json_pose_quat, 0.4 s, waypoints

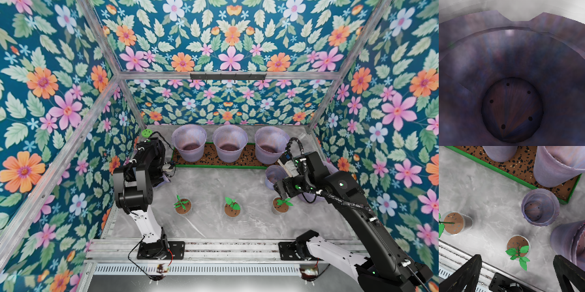R 206 -209 247, 44 20 -87, 42 -91 1, 90. L 315 412 70, -13 34 -93, -83 -55 -9, 91. Camera -107 58 890, 62 0 -79, 0 -100 0
{"right": {"position": [0.206, -0.209, 0.247], "rotation": [0.052, -0.945, -0.211, -0.245], "gripper": 0.090}, "left": {"position": [0.315, 0.412, 0.070], "rotation": [0.123, -0.868, 0.460, 0.139], "gripper": 0.091}}

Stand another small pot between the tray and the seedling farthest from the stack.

{"right": {"position": [0.205, -0.209, 0.246], "rotation": [0.055, -0.944, -0.213, -0.244], "gripper": 0.091}, "left": {"position": [0.316, 0.411, 0.076], "rotation": [0.122, -0.868, 0.464, 0.129]}}
